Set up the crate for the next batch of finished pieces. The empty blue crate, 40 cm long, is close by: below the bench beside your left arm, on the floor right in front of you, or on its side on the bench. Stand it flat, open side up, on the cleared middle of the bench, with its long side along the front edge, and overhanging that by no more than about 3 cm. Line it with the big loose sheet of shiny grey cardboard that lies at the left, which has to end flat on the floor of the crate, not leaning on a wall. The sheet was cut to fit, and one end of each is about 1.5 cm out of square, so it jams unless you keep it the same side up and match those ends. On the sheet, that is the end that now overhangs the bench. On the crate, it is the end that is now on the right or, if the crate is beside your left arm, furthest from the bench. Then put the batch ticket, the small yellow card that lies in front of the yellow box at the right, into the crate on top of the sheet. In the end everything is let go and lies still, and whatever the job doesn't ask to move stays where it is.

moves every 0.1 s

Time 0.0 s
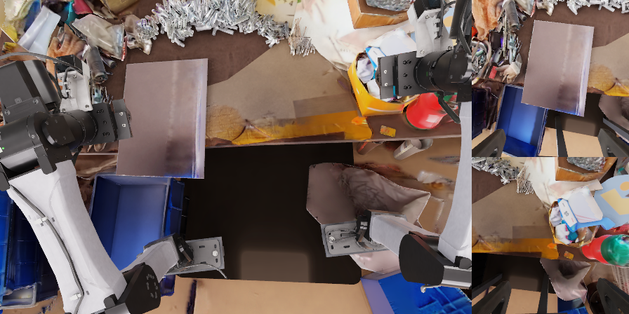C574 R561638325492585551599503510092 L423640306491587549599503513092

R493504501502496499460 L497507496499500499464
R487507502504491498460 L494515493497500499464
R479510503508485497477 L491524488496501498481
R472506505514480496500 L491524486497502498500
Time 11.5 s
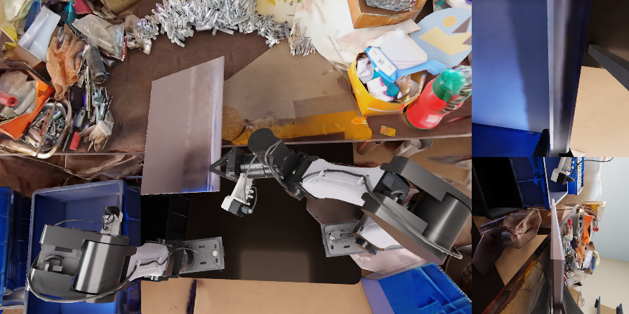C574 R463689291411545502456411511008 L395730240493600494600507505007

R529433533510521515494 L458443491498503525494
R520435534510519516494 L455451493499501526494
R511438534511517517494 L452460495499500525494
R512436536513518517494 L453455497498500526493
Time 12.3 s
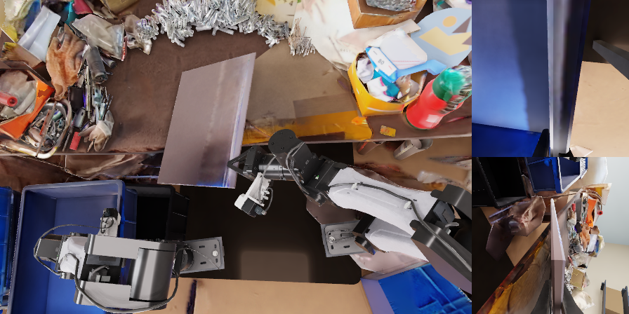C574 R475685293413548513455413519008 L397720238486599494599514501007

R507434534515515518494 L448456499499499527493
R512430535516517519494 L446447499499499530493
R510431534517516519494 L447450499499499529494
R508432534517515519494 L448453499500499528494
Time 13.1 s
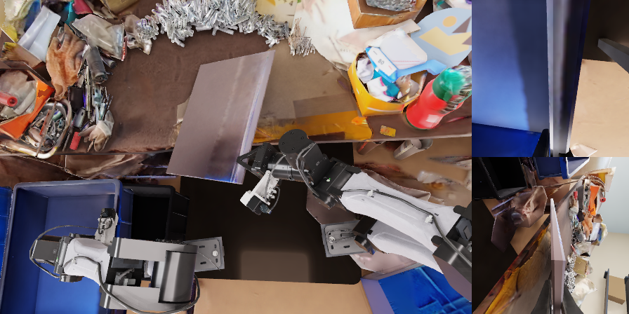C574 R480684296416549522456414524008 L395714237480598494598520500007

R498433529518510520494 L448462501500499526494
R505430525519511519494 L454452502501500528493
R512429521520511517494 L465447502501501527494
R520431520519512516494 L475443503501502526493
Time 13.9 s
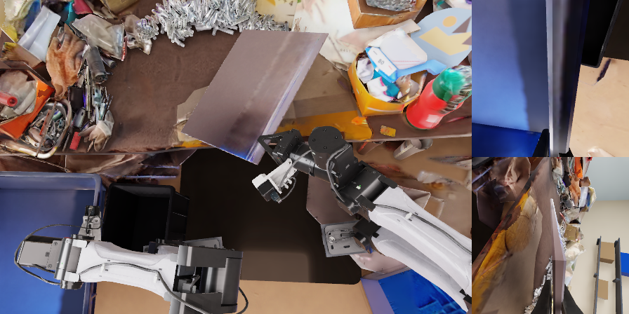C574 R494671304422542546468410529007 L391694237456589493590544497007

R518449513517509511494 L483450511502505521494
R519450513517510510494 L480447516503507523494
R520451512516510509494 L482446521504509523494
R525447512517512510494 L487442525505512522493
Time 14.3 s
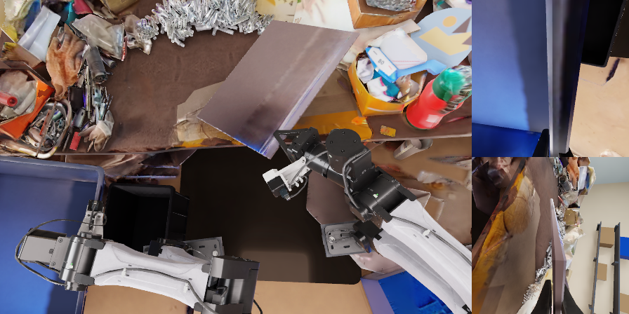C574 R503668306428542556472409532007 L394684239448586497585551490007

R518446512518509510494 L484449521505509521493
R521443513519511510494 L484451527506511520493
R525440513519512509494 L486453534506514518493
R526436513520513510494 L488455536506515516493
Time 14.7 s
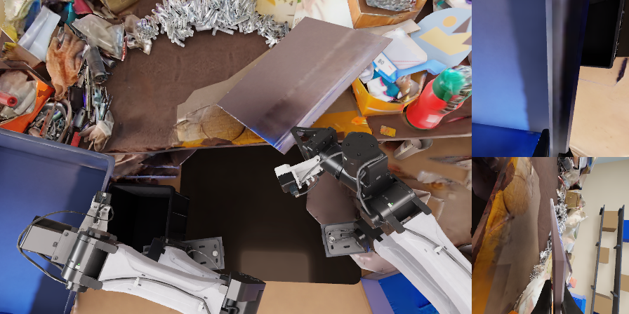C574 R513667308437542566476410536007 L397676245445583505581554477007

R530430513522515510494 L490456540508517515493
R531427512523515509494 L490458542509516513493
R521432510522510509494 L486464534509510513493
R516434509522508508494 L483468532509508512493
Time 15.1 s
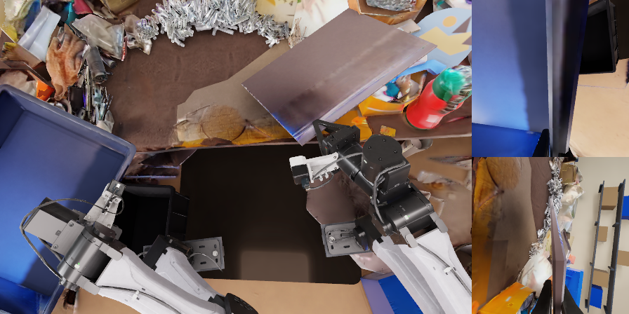C574 R523662309448540576483408536007 L401670252447583516574555461007

R519434508522509507494 L486470537509509511494
R531430509523515506494 L491470545509513509493
R527434510522514506494 L488471542510511509493
R523439510522513505494 L486473539512508509493
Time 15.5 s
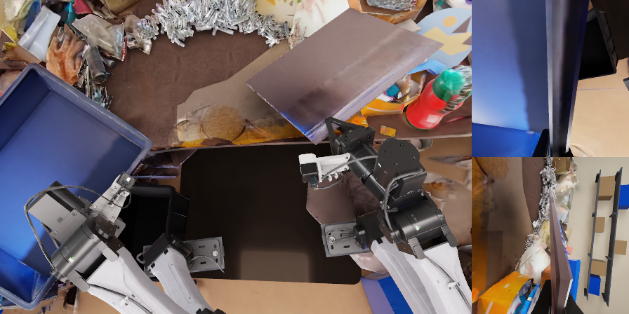C574 R528657309453537580488407536008 L404668258451585521569552449007

R528439510522515504494 L490475541512508508493
R540434510522521503494 L497476549510512506493
R535436510522519503494 L495475547511511507493
R528440510522515502494 L491475542513507507493
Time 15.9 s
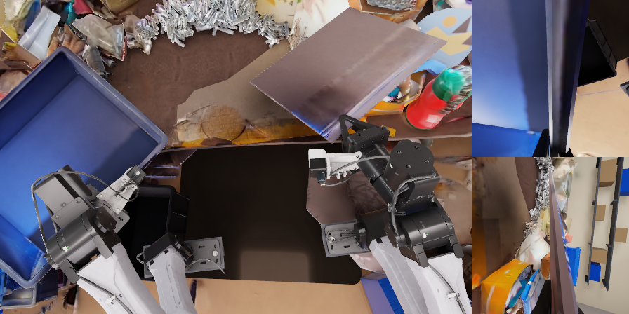C574 R535654309461536585493407536008 L408667265458587526562549439007

R529441510523516501494 L495479543512506506493
R535438509523519501494 L503481549510510505493
R533437509523518501494 L506480552511512505493
R527440509523515501494 L511483555511513503493
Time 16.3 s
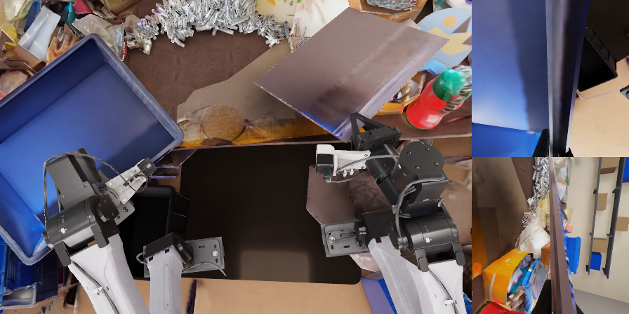C574 R540652309469536588496407537008 L412666271463589528553545428007

R520442509523512500494 L514485554511511502493
R516444509523510499494 L514487552510509501493
R514444509523509499494 L519490552509510500493
R513444509523508500494 L522492551508509500493
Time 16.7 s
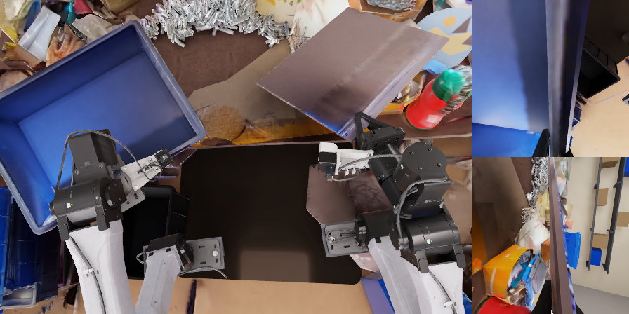C574 R542652309472536589497407537007 L420667280471591530542540419007

R512444509523507500494 L526494552508509499493
R511445509523507500494 L517493545509505500493
R510446509523506500494 L518495543509504499493
R508449509522505500494 L523496544509504499493
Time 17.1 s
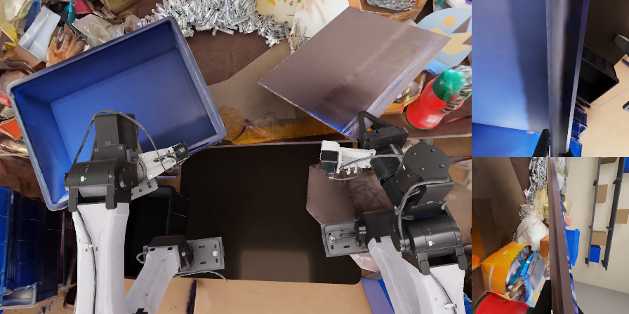C574 R543650309475536590498407536008 L427669285478593528533535412007

R507451509522504500494 L531498548508506498493
R505453509521503500494 L527498544508506499493
R503456509520502501494 L528500543508505498493
R501459509519501501494 L532501543508504498493
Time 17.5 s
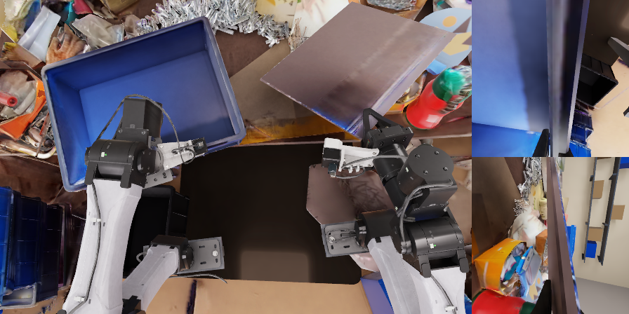C574 R546646310481530593499405531008 L436671290482595525524529407007

R500461509518500501493 L536503545508504498493
R488475504512494502493 L533502542508504498493
R482490502505490502493 L529502539509503497493
R482500501501489502493 L525501536509501497493
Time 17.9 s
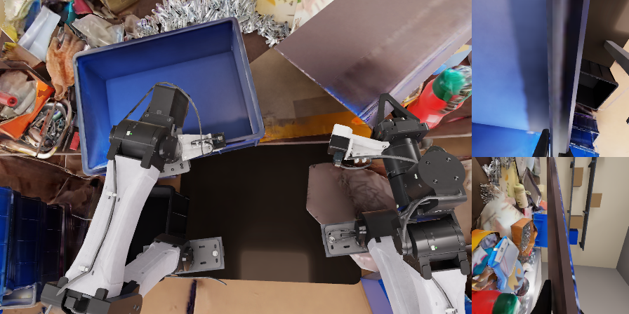C574 R549637312487516598500401516008 L444673295486596522516525404007

R484505500499490502493 L524502535509500498493
R485507500498491501493 L524502533509500498493
R487509500497493501494 L522502531509500498493
R492509500497495501494 L518501530509499498493
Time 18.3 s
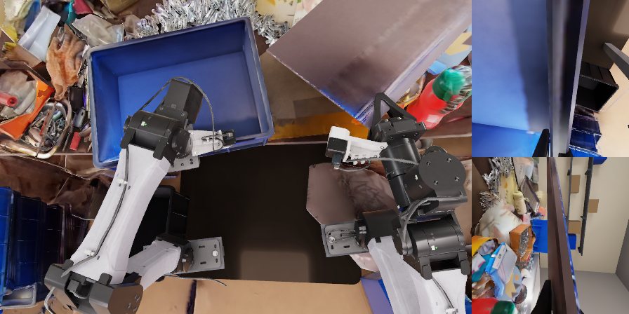C574 R546636312482515597500401515008 L449675297487597521513523404007

R494509501497497500494 L516500529509499498493
R498509501497498500494 L516500529509499498493
R500508501 L517501528508499498493
R501507501 L517501527508500497493
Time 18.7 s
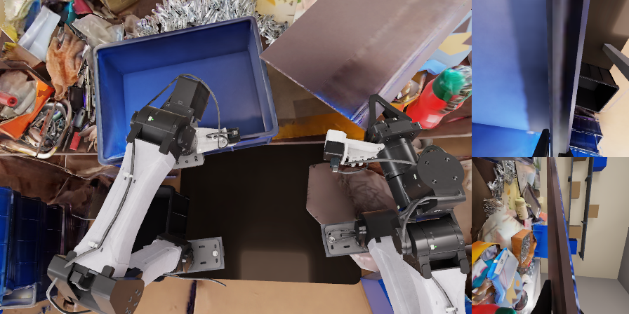C574 R545637312478516596499401516008 L451675299487597521512522403007

R502505501 L515501526508499497493
R502504501 L512500525509499497493
R502503500 L511499524509498498493
R502503500 L510499524509498498493
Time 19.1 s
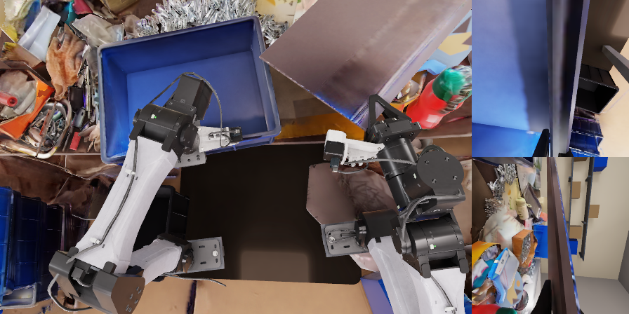C574 R545637312478516596499401516008 L453676299488597520511522403007

R502503500 L510499524509498498493
R501503500 L509499524509498499493
R500502500 L508499522509498499493
L506497519508499499493
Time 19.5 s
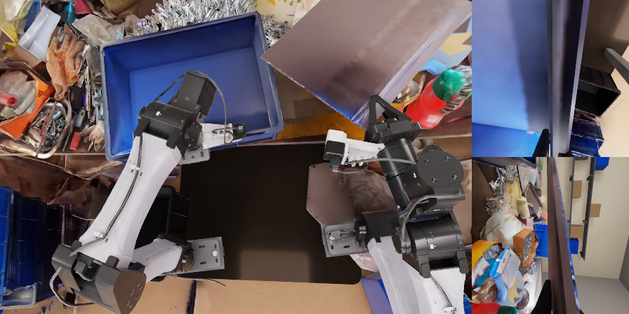C574 R545638312479517596499402517008 L455677302489597522512524404007

L502496515507499499493
L500496511505499500493
L498498507503499501493
L498499504
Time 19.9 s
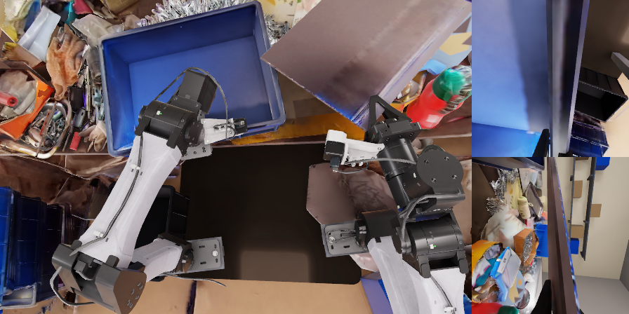C574 R545638312479518596499402518008 L455676305489596527513529405007

L498500501
hold
hold
hold
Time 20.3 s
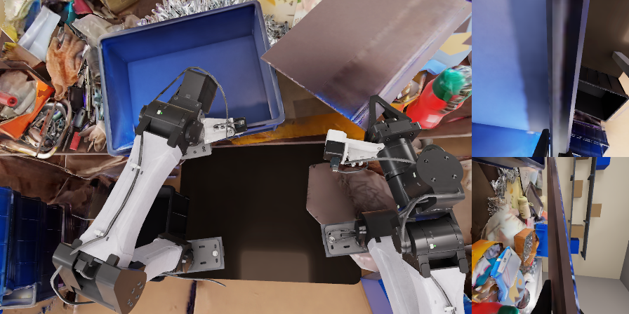C574 R545638312479518596499402518008 L455676306489595527513529405007

hold
L503504503497503500493
L506508506495506499493
L511513509492510498493
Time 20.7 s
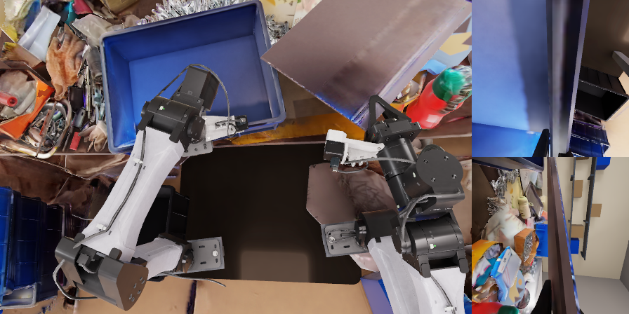C574 R545638312479518596499402518008 L456677307488596526512527405007

L514517509489513497493
L516517508488513496493
L517515507488513495493
L513510501491510494493
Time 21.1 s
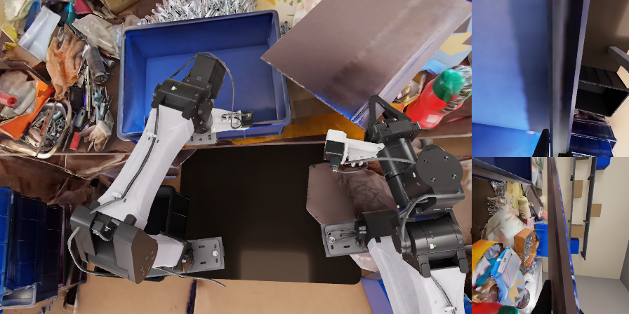C574 R545638312479518596499402518008 L458681312490598519502519402007

L509510496491507494493
L506511491490505495493
L505513491489503496493
L505512490490503496493
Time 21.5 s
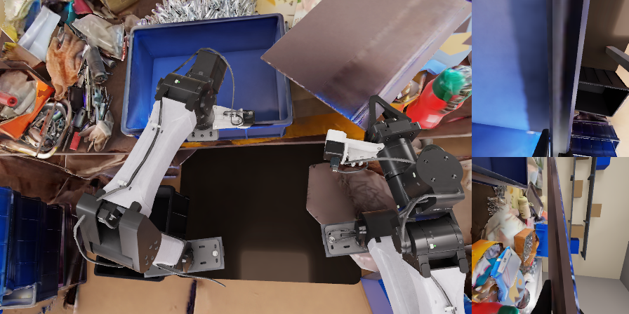C574 R545638312479518596499402518008 L459684314491598515500515401007

L505511487490503495493
L505510487489502495493
L505510486489502495493
L505512486488502495493
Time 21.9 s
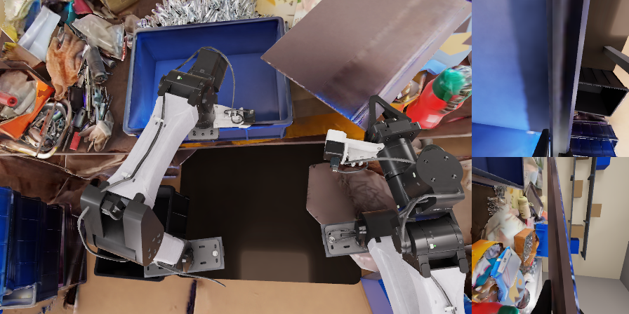C574 R545638312479518596499402518008 L459686314491599513500513401007

L504512484488502495493
L504509484489502495493
L504507484490502495493
L505506483491503496493
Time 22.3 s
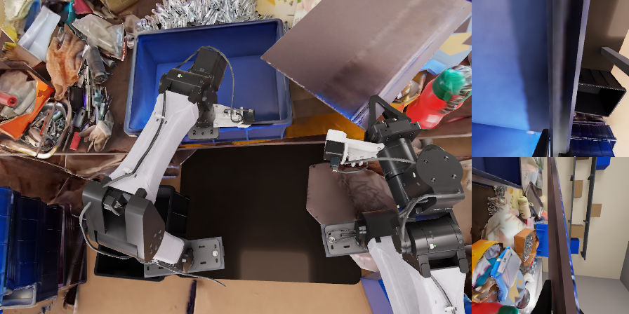C574 R545638312479518596499402518008 L459687315492599511500511401007

L505506483491503496493
L505506483491502496493
L504506483491502496493
L504506483491502496493
L503505484492502497493
L501505487493501498493
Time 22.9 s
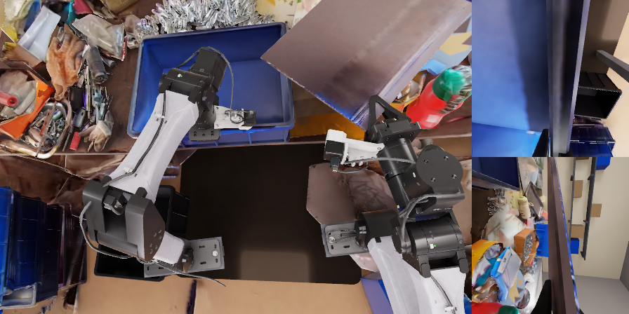C574 R545638312479518596499402518008 L460687313495600508499508400007

L499504490495501500493
L498504491495501500493
L498504491495501500493
L498504491495501500493
L499504493496500500493
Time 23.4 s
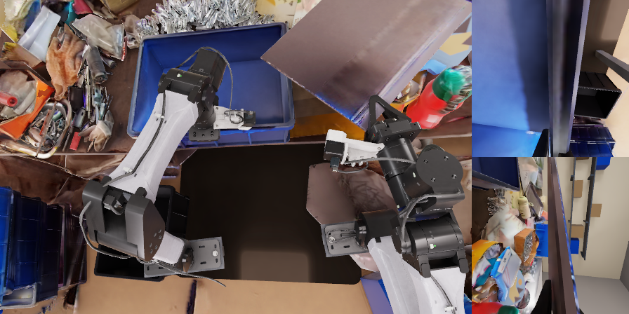C574 R545638312479518596499402518008 L460687313496600507499507400007

L499503493497500500493
L499503493497500500493
L499503494497500500494
L499503494497500500493
L500503494497500500493
L500503494
L500503494
L500503494
L500503494
L500503495
L500503495
L500502495498500501540
L500502495498500501540
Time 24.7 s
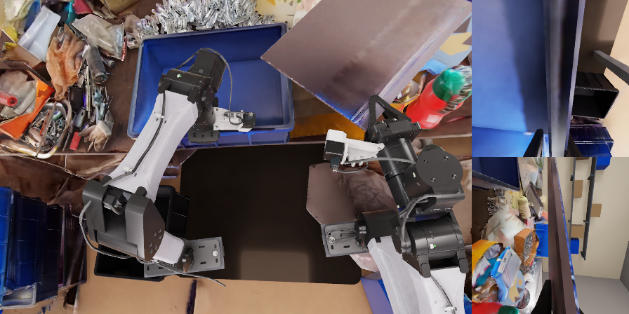C574 R545638312479518596499402518008 L460688311496600504499504400032

L500501498499500501533
L500499504502500501506
L500499506
L500499506
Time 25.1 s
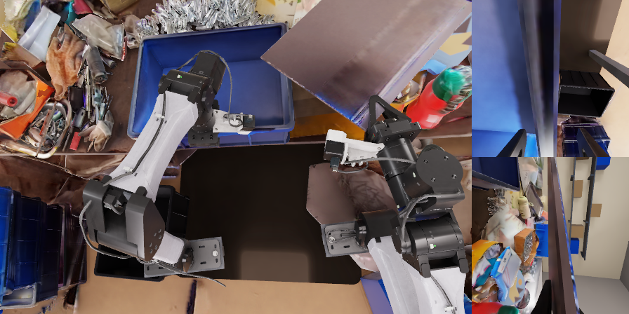C574 R545638312479518596499402518008 L460688310496600502499502400051

L500499506
L500499506
L500487506505500500500
L500476507508500500500
L500461508512500499500
L501448507516501498500
L500455502513501499500
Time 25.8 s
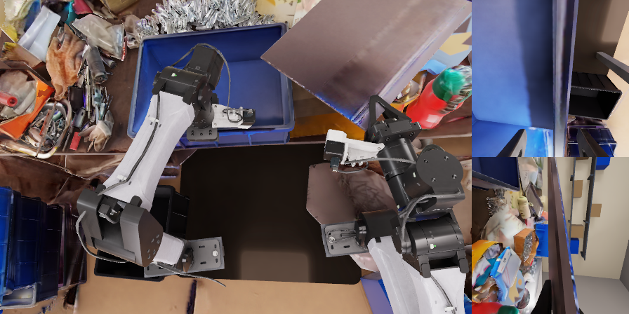C574 R545638312479518596499402518008 L461680313498599512498512401051

L501460502515504495500
L503468503515507492500
R498501501 L505470508518510489500
R496502502501501500494 L509472511521512487500
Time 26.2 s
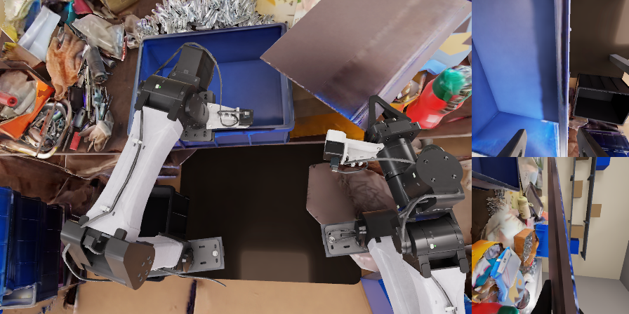C574 R545638312478518596499402518008 L461672313504597524493524403051

R492503504503502500494 L512475517522512484500
R492504506504504501494 L515476521523513483500
R492508509505506501494 L517476524524514483500
R494514512504509502494 L518474525526515482500
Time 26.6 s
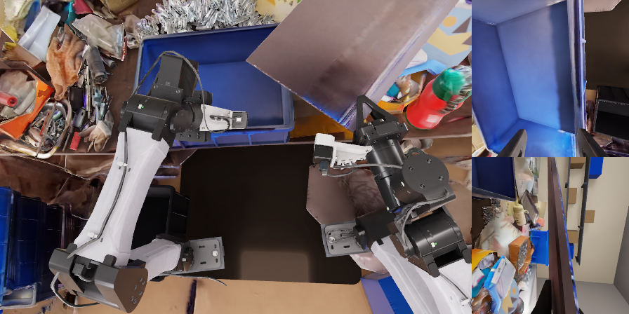C574 R538637311474513596497401513008 L463670316519590538488541410051

R494516513504511502494 L519472526527515482500
R494514513505511502494 L519470526528515482500
R496511512506512503494 L520467527529516482500
R496509512507512503494 L520466526529516482500
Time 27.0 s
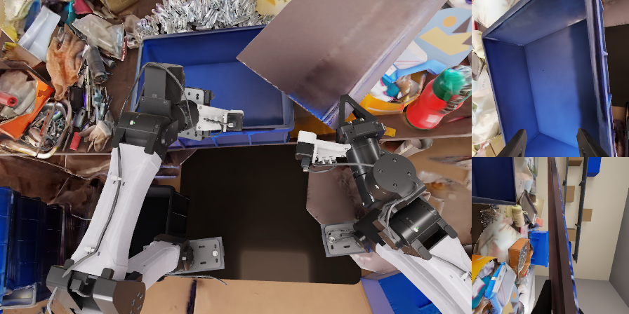C574 R532641314478510597497401510008 L466668322536578551485558420051

R496508511508511503494 L519464525530516482500
R495508510508510502494 L519462524531516482500
R496508508507509501494 L519460523531516482500
R497506506506508501494 L518458522532517483500
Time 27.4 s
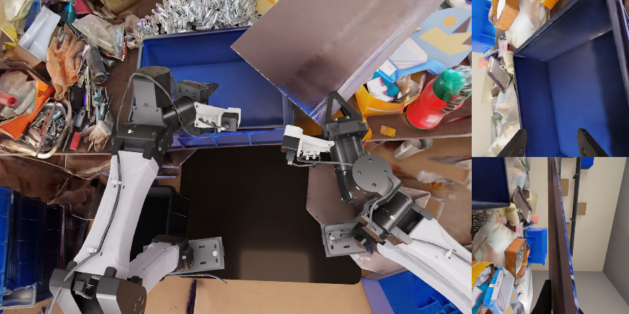C574 R528643317483504598499400504008 L469666328552562559486574435051

R498506504505506501494 L518456520533517483500
R500507503505506501494 L517456518533517484500
R502509502503504500494 L516456516533518484500
R503510501501503499494 L515457515533518485500
